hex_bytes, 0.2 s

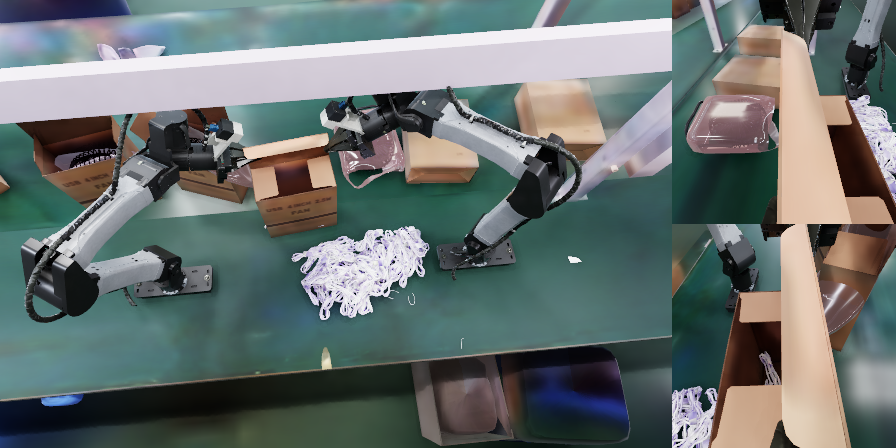R -21 754 498, -84 50 -18, -21 1 98, 0. L -185 767 488, 93 30 21, 21 2 -98, 2. Camera 1048, -1 92 39, 100 1 0

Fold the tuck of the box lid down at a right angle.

80B7FC7FE800800800FFF800800800800800800FFF
